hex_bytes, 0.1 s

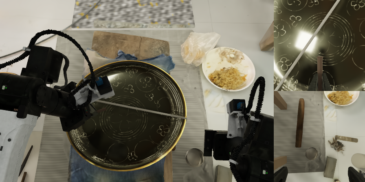R 240 646 196, 5 83 55, 100 -3 -4, 93. L -115 586 244, 49 86 18, 36 -1 -93, 7. Camera 942, 0 89 46, 100 0 0

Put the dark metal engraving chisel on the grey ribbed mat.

82D80A7C88008008000008067FB80380780F80CFFF
